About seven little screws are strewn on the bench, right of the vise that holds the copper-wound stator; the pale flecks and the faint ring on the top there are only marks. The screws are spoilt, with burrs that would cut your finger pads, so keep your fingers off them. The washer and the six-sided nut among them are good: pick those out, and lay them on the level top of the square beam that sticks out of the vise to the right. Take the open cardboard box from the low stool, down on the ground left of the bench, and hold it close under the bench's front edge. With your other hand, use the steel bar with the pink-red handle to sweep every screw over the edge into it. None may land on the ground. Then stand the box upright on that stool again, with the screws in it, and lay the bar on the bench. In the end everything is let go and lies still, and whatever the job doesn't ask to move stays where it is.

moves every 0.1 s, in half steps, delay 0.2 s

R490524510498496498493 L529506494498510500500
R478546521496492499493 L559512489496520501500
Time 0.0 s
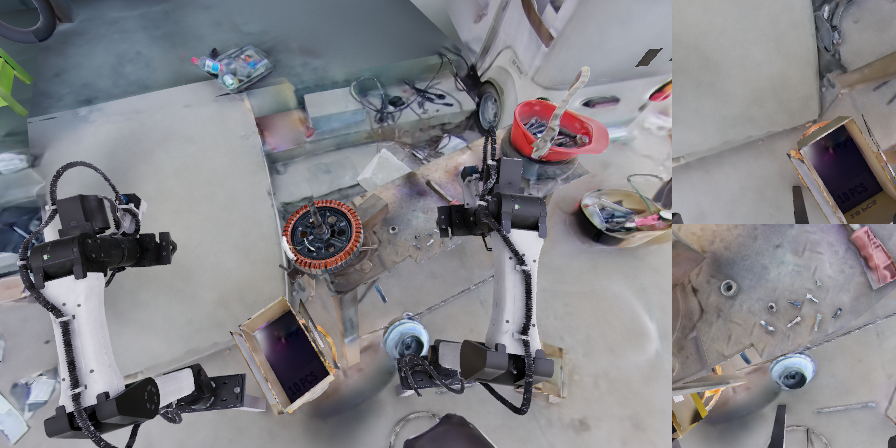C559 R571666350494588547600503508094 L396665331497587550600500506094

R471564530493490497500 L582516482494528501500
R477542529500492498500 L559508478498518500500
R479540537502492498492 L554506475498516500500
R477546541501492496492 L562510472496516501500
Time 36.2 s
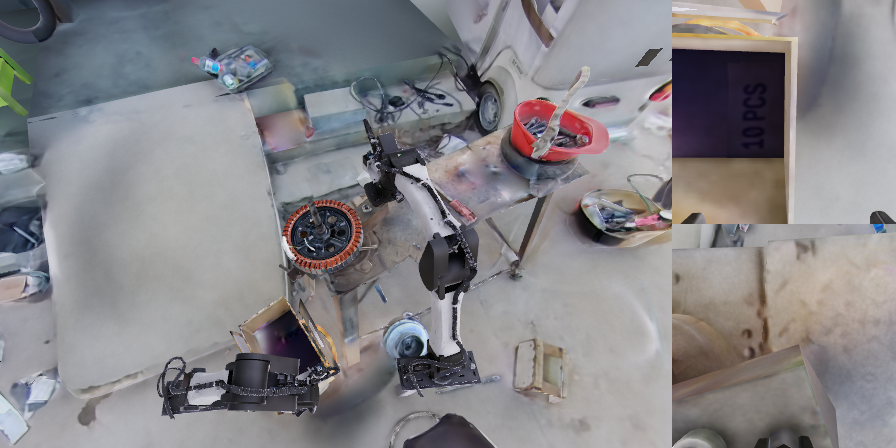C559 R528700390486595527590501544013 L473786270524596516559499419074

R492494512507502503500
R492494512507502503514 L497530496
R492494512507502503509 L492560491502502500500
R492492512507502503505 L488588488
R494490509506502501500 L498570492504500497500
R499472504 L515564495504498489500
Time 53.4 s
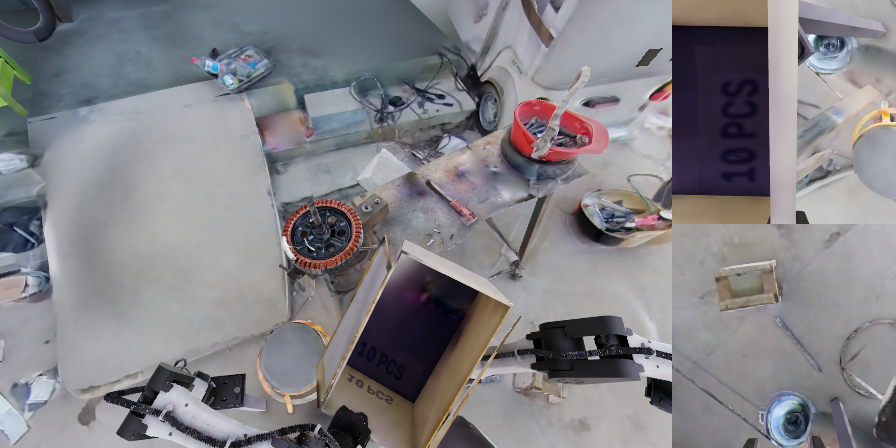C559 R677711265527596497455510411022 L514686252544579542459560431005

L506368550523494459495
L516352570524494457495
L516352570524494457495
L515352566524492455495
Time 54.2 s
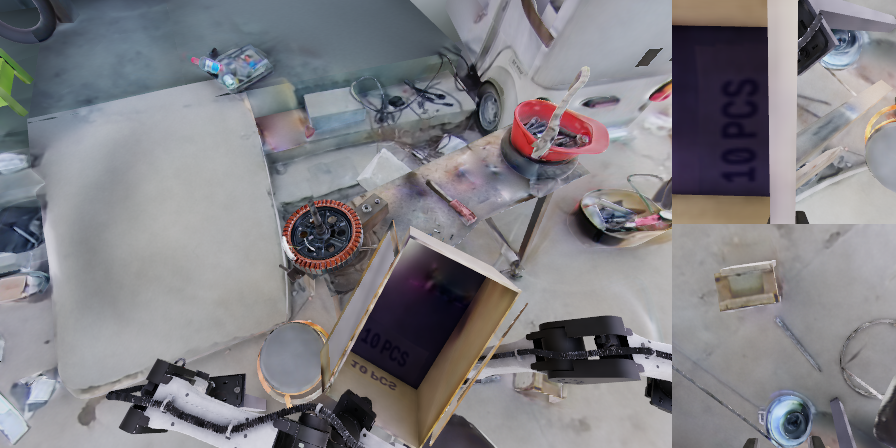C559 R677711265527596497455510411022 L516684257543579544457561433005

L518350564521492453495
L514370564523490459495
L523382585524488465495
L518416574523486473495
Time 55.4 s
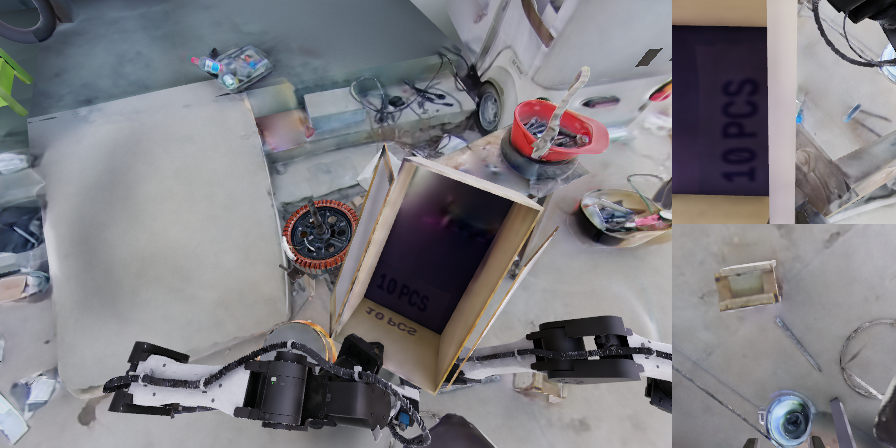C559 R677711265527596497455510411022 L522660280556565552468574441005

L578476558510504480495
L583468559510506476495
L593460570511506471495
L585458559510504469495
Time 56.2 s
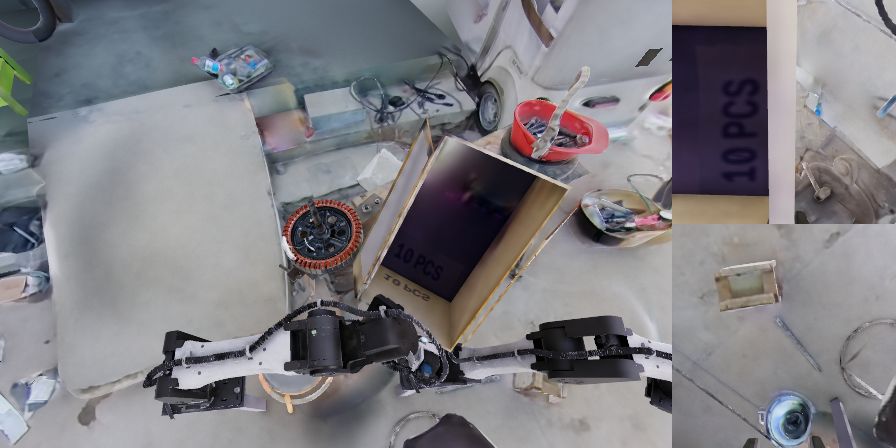C559 R677711265527596497455510411022 L533664298553565554462576447006

L597462550509512462495
L603462549509516460495
L618460555510520457495
L607452547508516456495
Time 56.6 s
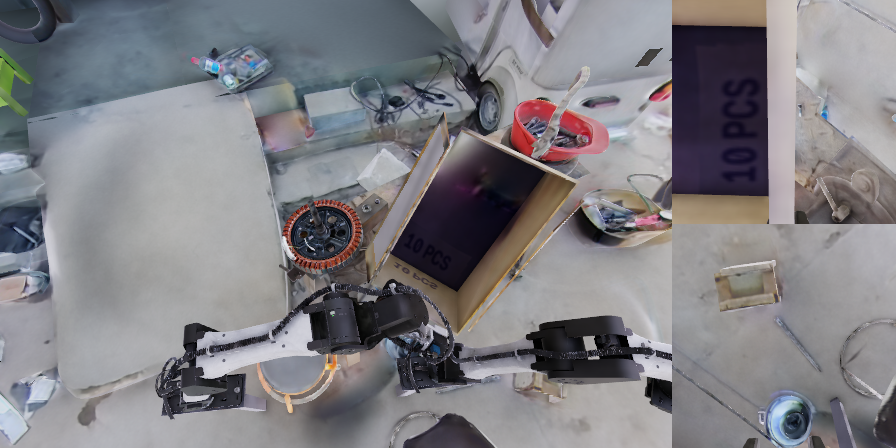C559 R677711265527596497455510411022 L541670308554565553459576449006

L608456544510518455495
L610458542509520453495
L621460546511524451495
L611448538511522449495
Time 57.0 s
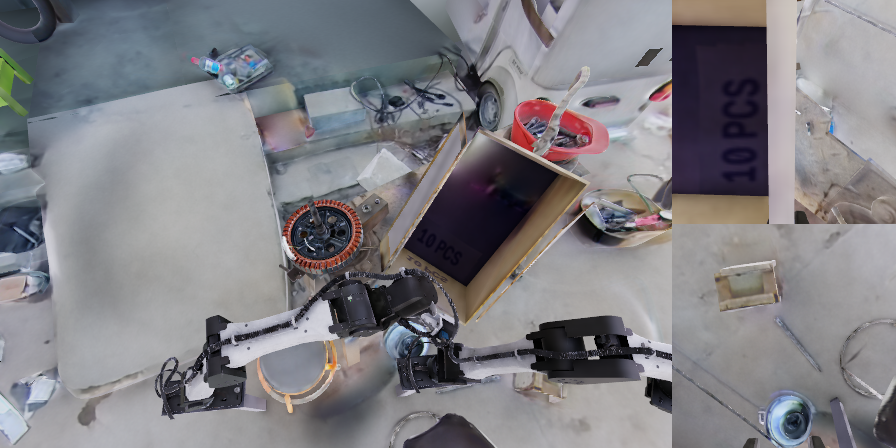C559 R677711265527596497455510411022 L548676315557565550456576452006

L610452534511524449495
L612452531511528449495
L622450531512532445495
L613440525512528445495
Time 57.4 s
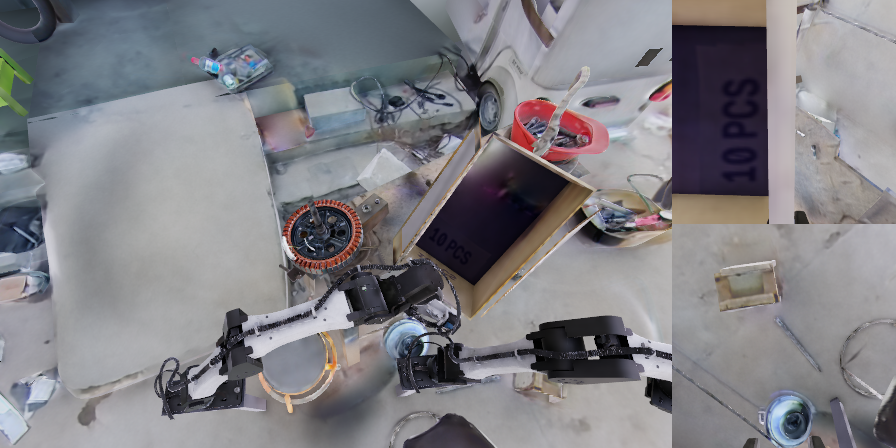C559 R677711265527596497455510411022 L556684321561565546453576454006

L605440516512528445495
L597432508510528445495
L595422506511528443495
L593416506511526443495
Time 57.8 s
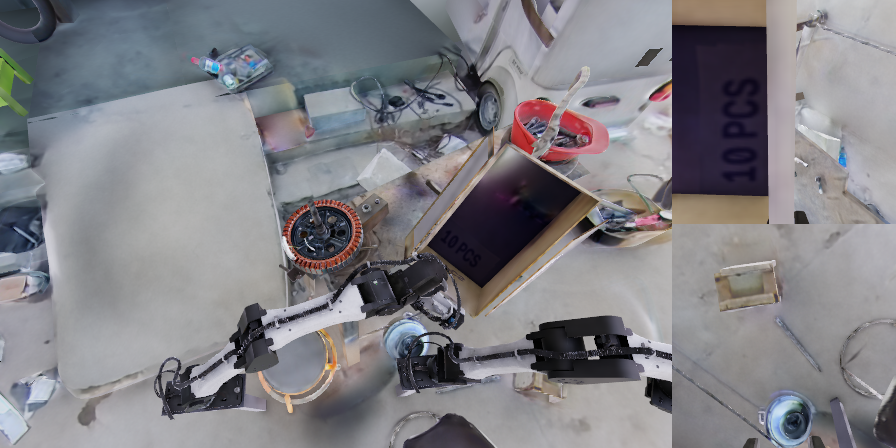C559 R677711265527596497455510411022 L563693324565565540451576457006

L589410505511524443495
L585406506512522445495
L580404505512522445495
L576404504512520445495
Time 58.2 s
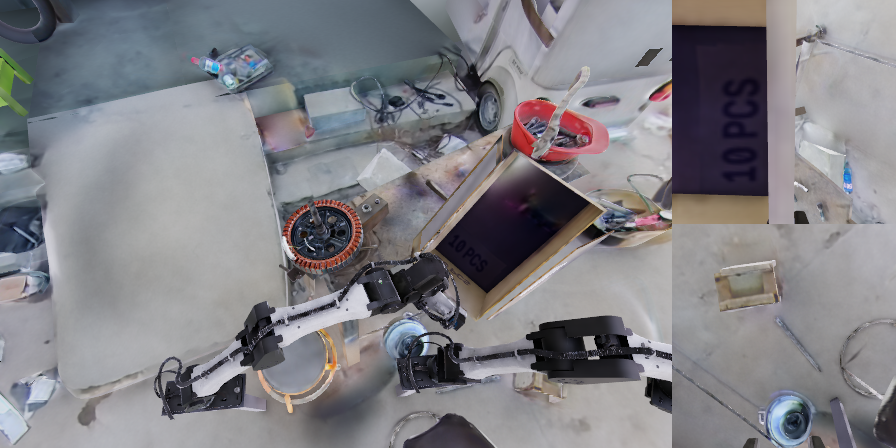C559 R677711265527596497455510411022 L567697325568564536450577460006

L576404504510520445495
L576406504510520445495
L574406504510520447495
L567404501511518449495
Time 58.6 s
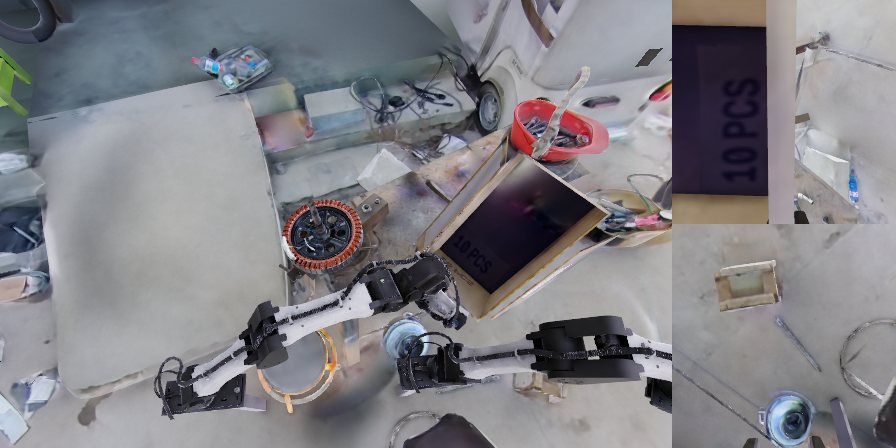C559 R677711265527596497455510411022 L569698325570562535450578461006

L563400500511516449495
L561396498509516449495
L561394498508516447495
L561392498508516447495
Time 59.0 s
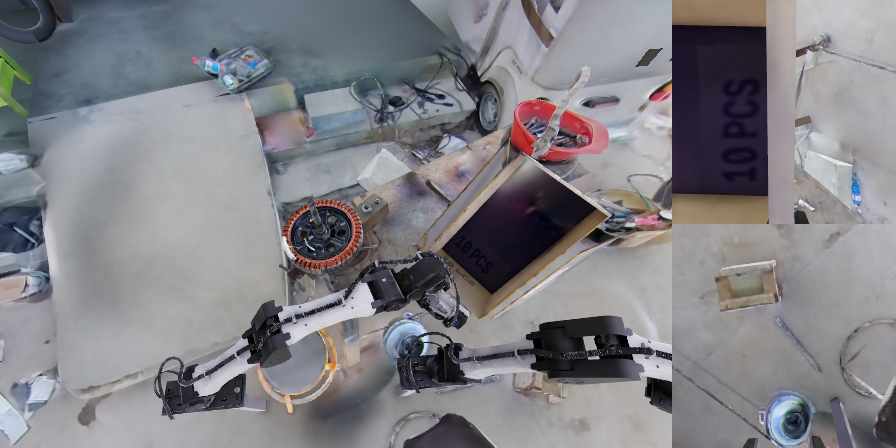C559 R677711265527596497455510411022 L570699326570562534450578462006

L559396499511514449495
L555402500511512453495
L549412501510510457495
L541422502509506464495
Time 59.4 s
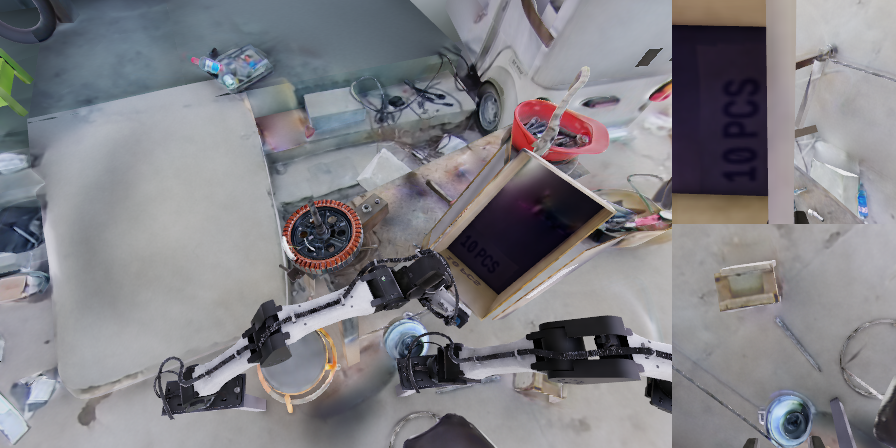C559 R677711265527596497455510411022 L573696325576558531454581463006

L534438506510504469495
L526452509509500474495
L520464508508500480495
L516472507505498485495
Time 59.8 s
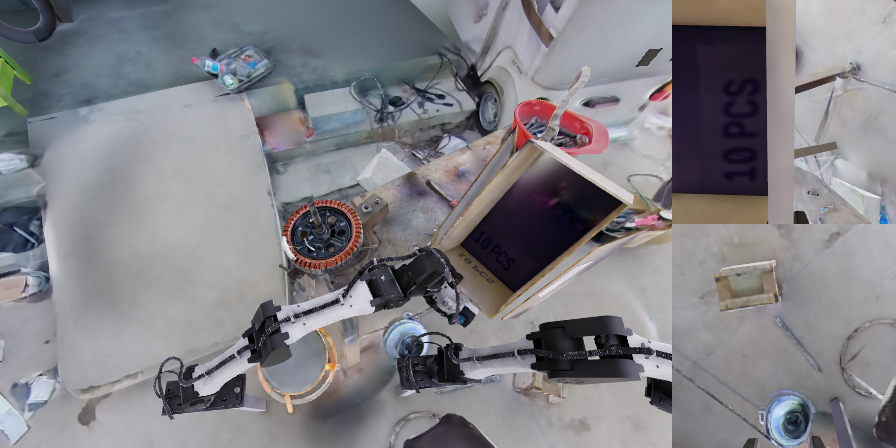C559 R677711265527596497455510411022 L576689325582550529460585466006

L511480506504498489495
L511484506504498489495
L511482506504498489495
L511482506504498489495
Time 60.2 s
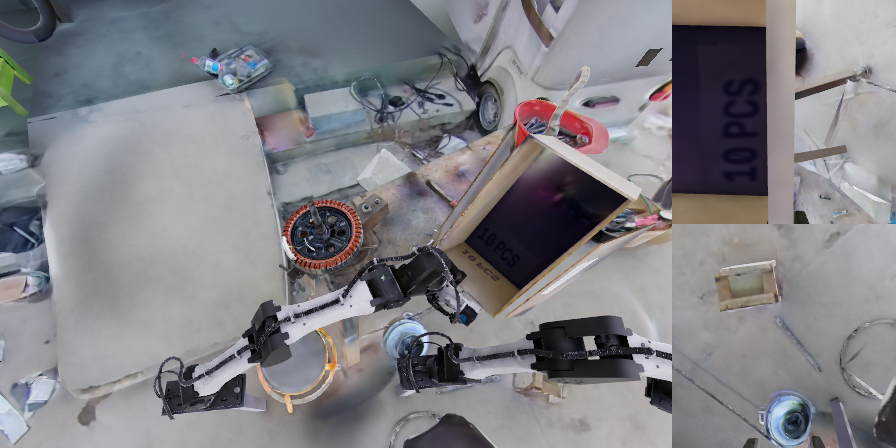C559 R677711265527596497455510411022 L577688325583548530462586466006

L511482506504498489495
L524508508506506489495
L538534509506514487495
L549558511508520486495
L542550508508520488495
L536544505508520490495
L533524504510520488495
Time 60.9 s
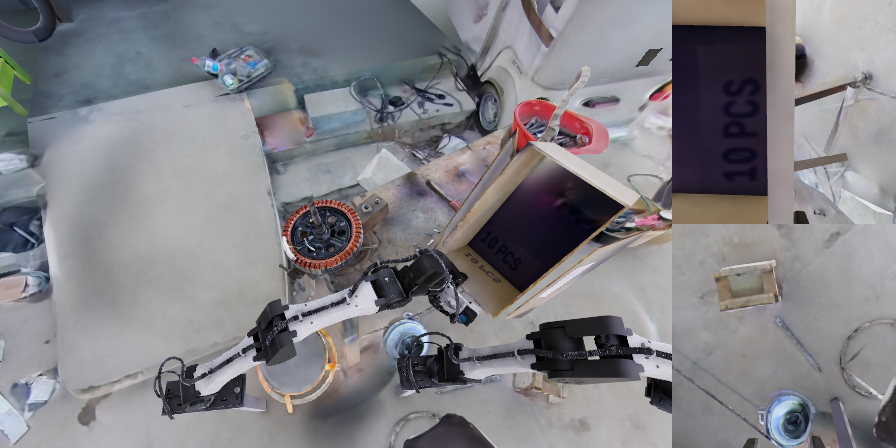C559 R677711265527596497455510411022 L581700327584548526461586467006

L536506507515520481495
L539494511516520477495
L539486513517518474495
L537482513517516474495
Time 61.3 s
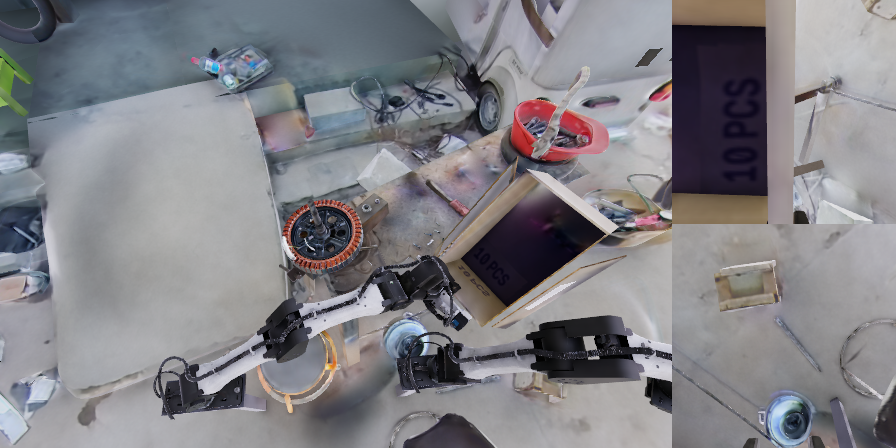C559 R677711265527596497455510411022 L582718327581555520453582467006

L535484514520514476495
L533488512518512478495
L532494510518512478495
L531498510517512480495
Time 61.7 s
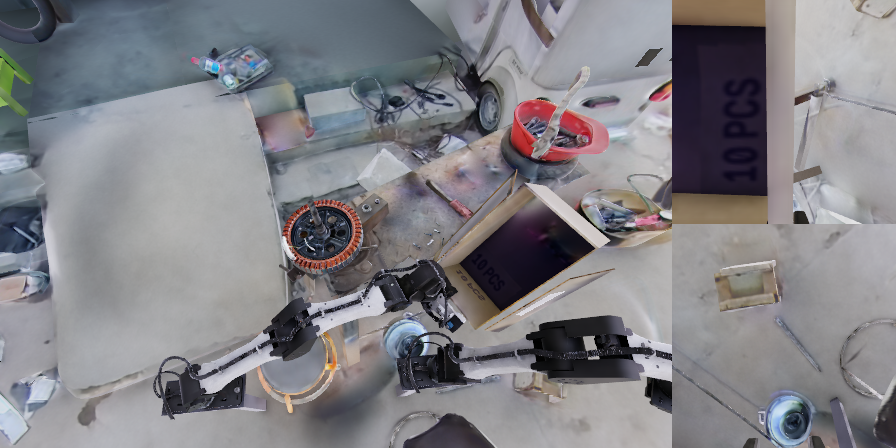C559 R677711265527596497455510411022 L583728329582555518451582471006

L528502509517512480495
L526506509517510482495
L524508508515510483495
L523510506515510485495
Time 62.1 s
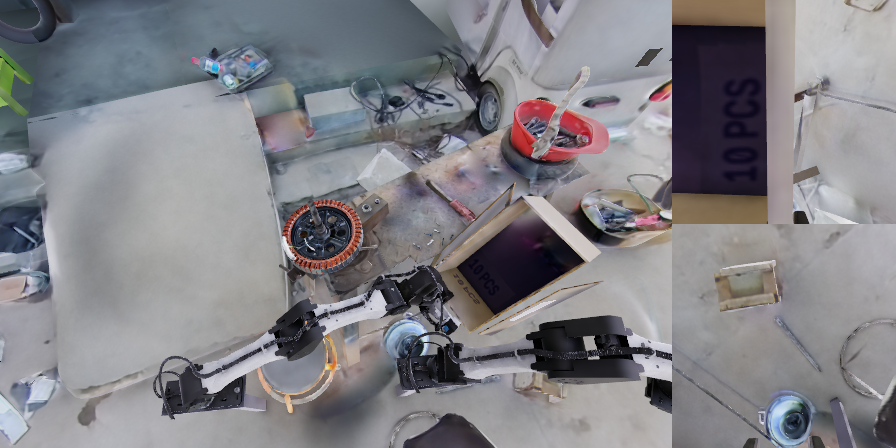C559 R677711265527596497455510411022 L584740330581556518449582473006

L521514504514510487495
L519518504512510489495
L517520503512510489495
L515516501510510490495
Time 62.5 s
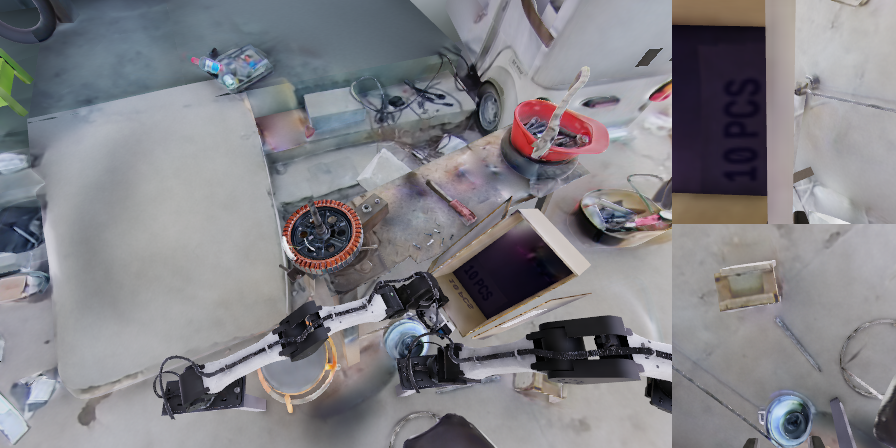C559 R677711265527596497455510411022 L583752329579559517445580476006

L512514500510512490495
L512514498508512490495
L509520496507512493495
L506528491503514495495
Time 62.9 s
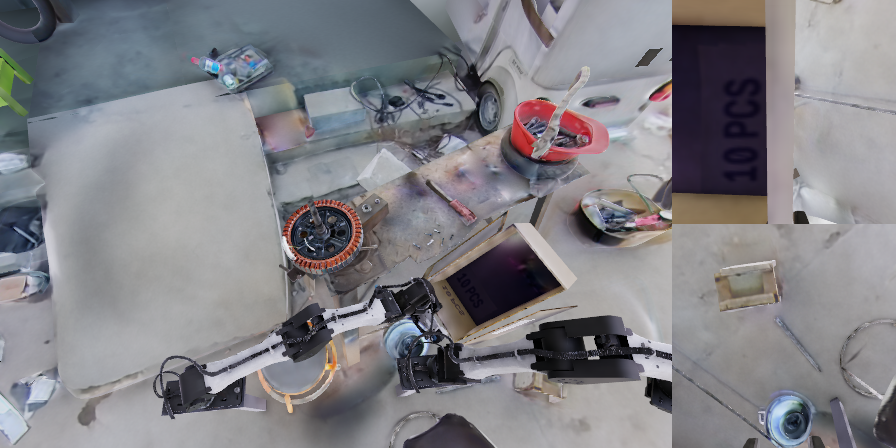C559 R677711265527596497455510411022 L581763328576563516441578478006

R500500531504500501513 L502532489499514496495
R502498561509502502513 L500532488498514498495
R500498586513504504508 L499524486496514499495
R503496577513504504500 L506502489497514494495
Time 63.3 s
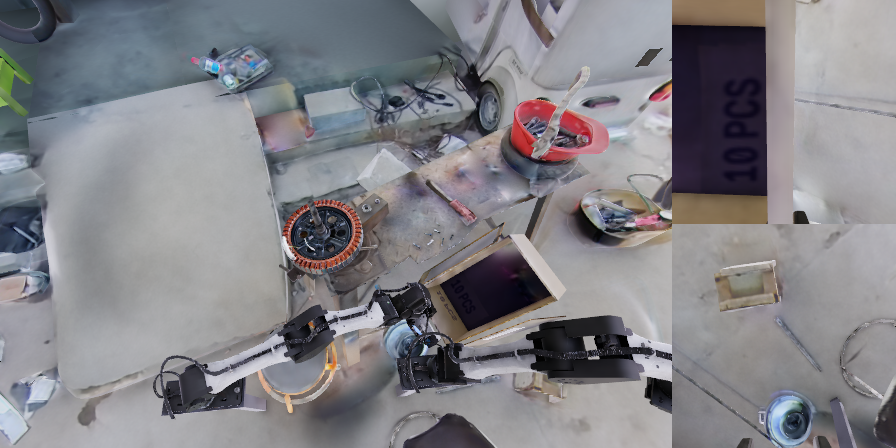C559 R678711267527596498455510411034 L578774327573567514436574478006

R505496577513506504514 L500508488493512497495
R507494578515508501514 L491520485488512500495
R510494592517510503508 L480540483483512505495
R509498580515506503500 L478542482483510507495
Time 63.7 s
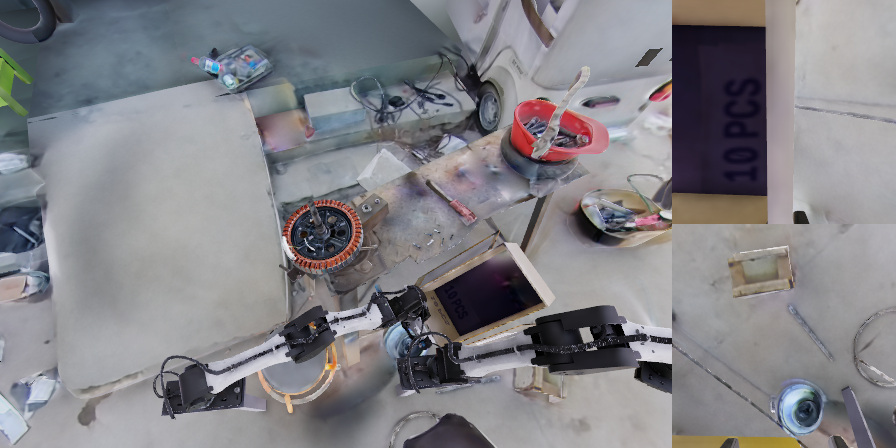C559 R677711277524597500455512411044 L575779326571569512434572478006

R508500582517508503515 L471552475478508512495
R503508581517510505515 L468550470472504514495
R500512594518510509508 L469546465468502512495
R501512581516506507500 L480526469471502508495
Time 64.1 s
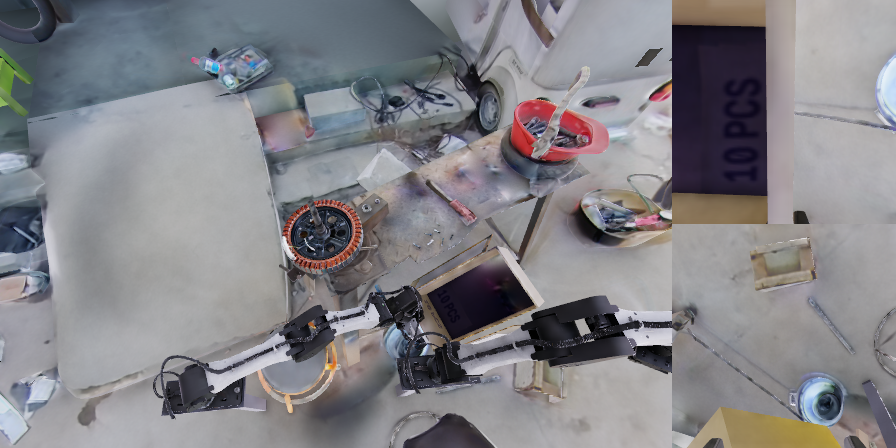C559 R677708290525597505453517413062 L570788326566575508429565474006

R500512584516506509500 L482512471471498508495
R496514582514508511500 L484502470469494508495
R494516593515510513500 L482496471465492511495
R493516581512508512500 L486494472469494508495
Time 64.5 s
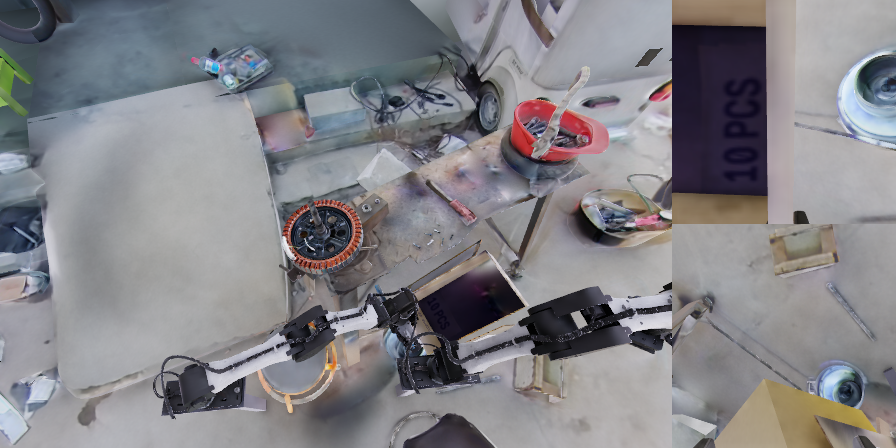C559 R676708302524597510451521415063 L566794323561579503426558465006

R487516580513508514500 L485480474467492510495
R483516581513510514500 L487464476469488510495
R481514591513510516500 L489448476468486512495
R483516581511506514500 L496442480473490509495
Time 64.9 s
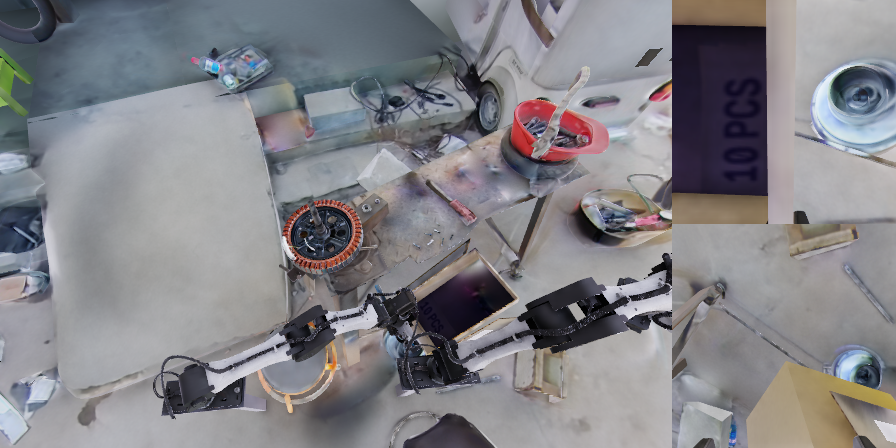C559 R673707313521597514449523417063 L562796321555583499426549454006

R481516579511508514500 L497420482473488509495
R474518576511510516500 L501394484475486509495
R470516587512510518500 L506370487475484507495
R476518576511506516500 L512366489480488504495
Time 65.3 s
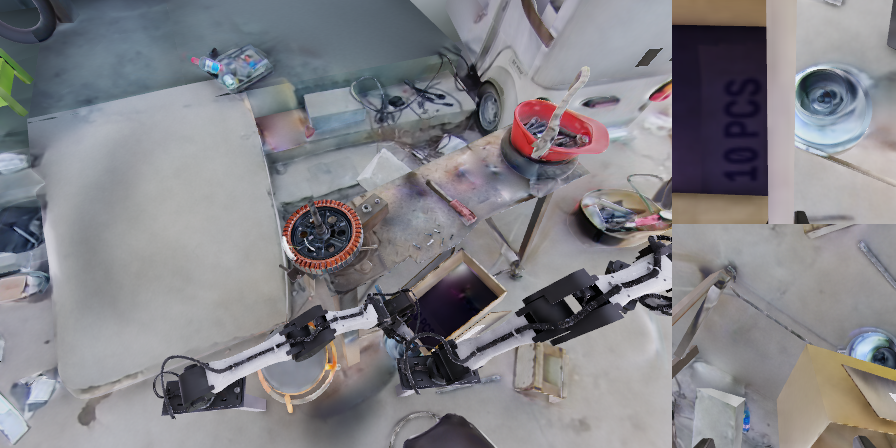C559 R670707325518597518447525419063 L557799319547588495427536443006

R470518577509506517500 L510348490480488504495
R465518574510508518500 L501344485481488506495
R459516585510510518500 L486340480476486513495
R465518574507508517500 L482364479478490512495
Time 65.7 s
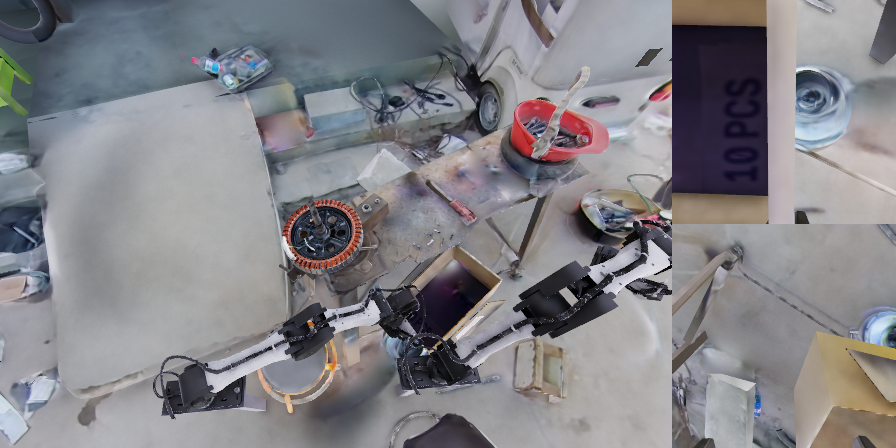C559 R665707335514597521444525421063 L557788319545589494431530434006

R461518573505508517500 L472370473479490516495
R459518571506508519500 L462370471477488519495
R450518579506510521500 L453360466476486523495
R458518567504508520500 L459370469479490518495
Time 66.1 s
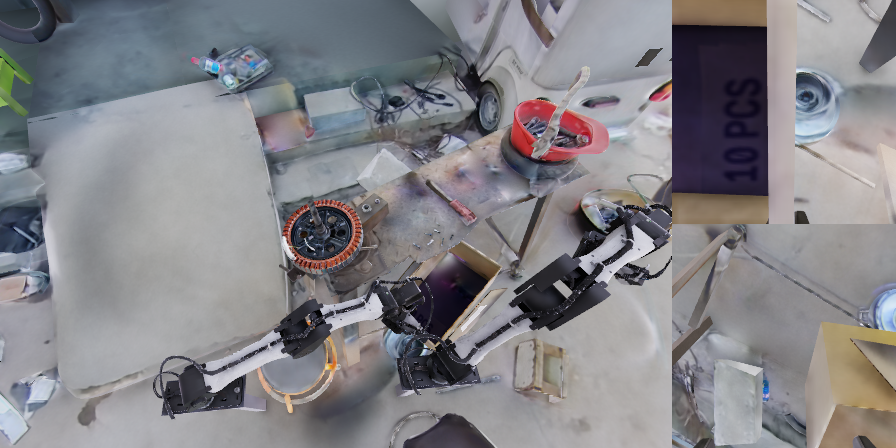C559 R659706346510597524442525423063 L556777318540591491435522427006

R452518566504508520500 L469390475484496511495
R449520565504508522500 L478414480489500506495
R439520573504508522500 L480428481491502506495
R451520562504506520500 L480436479491502506495
